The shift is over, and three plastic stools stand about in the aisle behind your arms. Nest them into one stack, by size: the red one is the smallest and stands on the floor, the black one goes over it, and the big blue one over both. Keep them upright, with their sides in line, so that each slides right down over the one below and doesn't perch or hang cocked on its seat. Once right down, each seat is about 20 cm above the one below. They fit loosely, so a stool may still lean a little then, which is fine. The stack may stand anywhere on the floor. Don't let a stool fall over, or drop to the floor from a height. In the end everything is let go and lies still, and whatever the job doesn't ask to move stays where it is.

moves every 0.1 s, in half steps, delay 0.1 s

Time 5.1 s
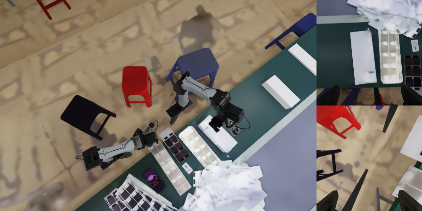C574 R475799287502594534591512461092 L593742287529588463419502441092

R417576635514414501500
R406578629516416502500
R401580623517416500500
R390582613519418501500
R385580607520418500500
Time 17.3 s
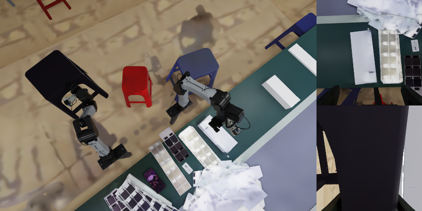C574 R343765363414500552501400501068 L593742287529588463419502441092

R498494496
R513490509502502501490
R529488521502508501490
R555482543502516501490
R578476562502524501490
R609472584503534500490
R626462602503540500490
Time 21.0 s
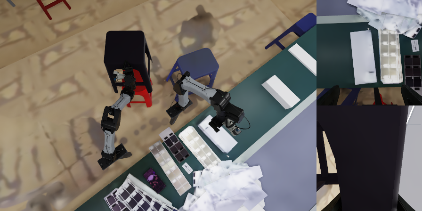C574 R443768407476501597500400501068 L593742287529588463419502441092

R501526496
R502558494
R501596491
R502648494488502503490
R500694493478502506490
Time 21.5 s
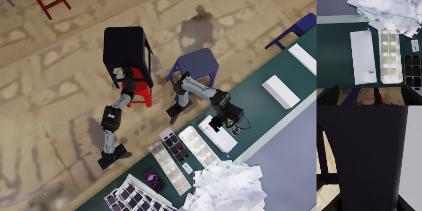C574 R442765407475489596496401488068 L593742287529588463419502441092

R503724492471502509490
R503730490470504510490
R502712487473504510490
R502686484478504506490
R502650484485504504490
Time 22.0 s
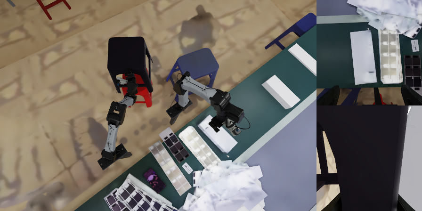C574 R442797407475496597499400496068 L593742287529588463419502441092

R502626487489504502490
R504602491492504501490
R506588495494504501490
R507574498
R507566498
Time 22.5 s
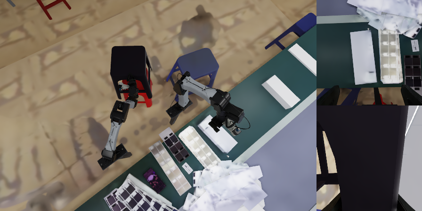C574 R442815406475499597501400500068 L593742287529588463419502441092

R505564496
R505568496
R505574494
R503580492494504501490
R504582491493504502490
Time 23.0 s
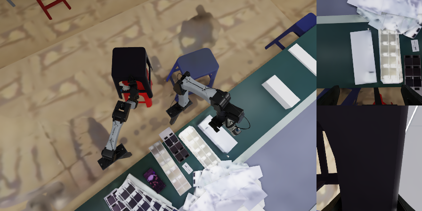C574 R442822407475497597500400497068 L593742287529588463419502441092

R504580491492504501490
R504562491492504501490
R504544491494504501490
R505530494
R505524494
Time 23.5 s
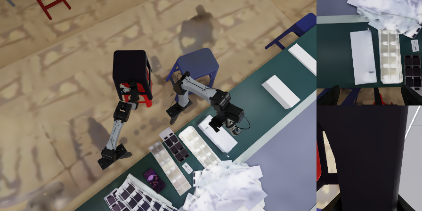C574 R442829406475499597500400499068 L593742287529588463419502441092

R505526494
R504530491494504501490
R504532491494504501490
R503528492494504501490
R502522494
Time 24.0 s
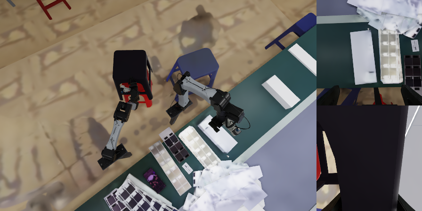C574 R442831406476499597501400499068 L593742287529588463419502441092

R501510496
hold
hold
hold
hold
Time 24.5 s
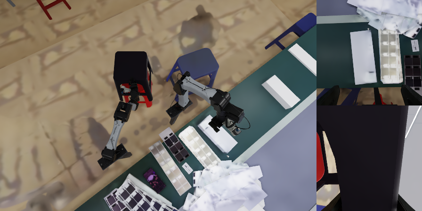C574 R443832405477500597500400500068 L593742287529588463419502441092

hold
R499510502
R500524507
R501538508
R501550508
R501554506
R500552507
R501546508
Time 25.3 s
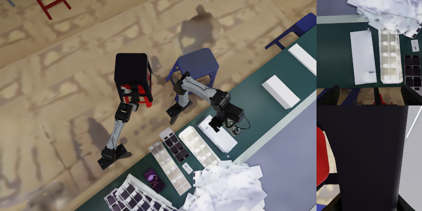C574 R443841405477501597500400501068 L593742287529588463419502441092

R501544508
R501544508
R501544508
R499550504
R499552502
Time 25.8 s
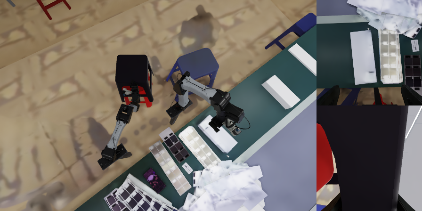C574 R443850406477500597500400500068 L593742287529588463419502441092

R499534504
R499520504
R499510504
R499510504
R500510503
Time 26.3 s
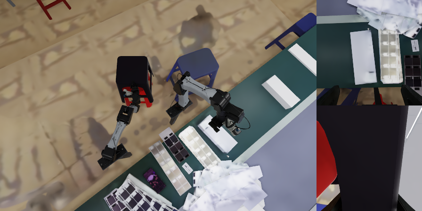C574 R443853406477499597500400499068 L593742287529588463419502441092

R500510503
R499510502
R499510502
R499508502
R497508500
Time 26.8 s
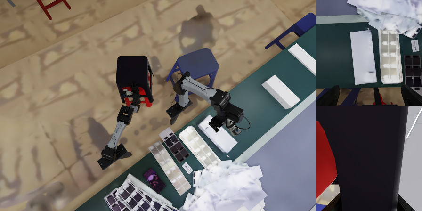C574 R443853406477499597500400499068 L593742287529588463419502441092

R498508499
R498510499500500500526 L516514519506494499500
R498508499500500500526 L532528538511486498500
R498512499497500500521 L559550572520476497500
R497534490489500505500 L574560596526470494500
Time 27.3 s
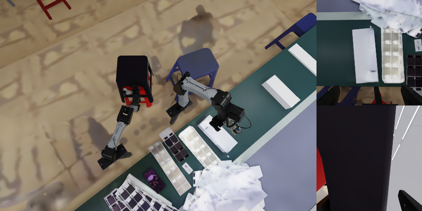C574 R443849408477495597499400494093 L597746291530590469423504436092

R496534492489500505500 L583568617532468494500
R499532492490500503500 L586572627536468494500
R499532492490500503500 L584574636538468495500
R499528492490500503500 L584578640538468498500
R499528492490500503500 L577578645539470501500
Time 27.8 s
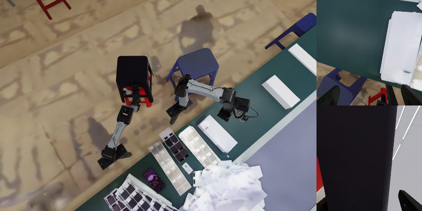C574 R443850408477495597499400495093 L615761316538592496443520420092

R499526492492500504500 L570576648539472501500
R499526492492500504500 L563574652538474503500
R499526492492500504500 L556572654536474504500
R499526492492500504500 L549574657538474505500
R499526492493500502500 L542574657537474507500
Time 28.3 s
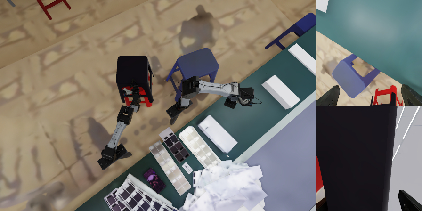C574 R443850408477496597499400495093 L631776347538589523463538416092

R499526492493500502500 L531576658536476509500
R499524492493500502500 L525574662536476509500
R499524492493500502500 L515576662536476511500
R499522492493500502500 L509578660536476511500
R498520493493500502500 L498582659537476514500
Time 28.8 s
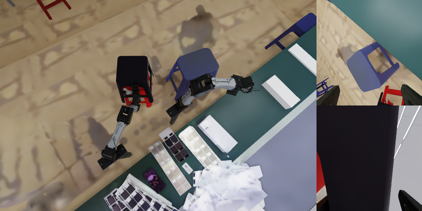C574 R443850408477496597499400496093 L641790379533581549479556420092

R496520492 L491582659535476516500
R496516492 L482586657535474516500
R499516492 L476588656537474517500
R499510494 L467592651537474517500
L460594647539474518500
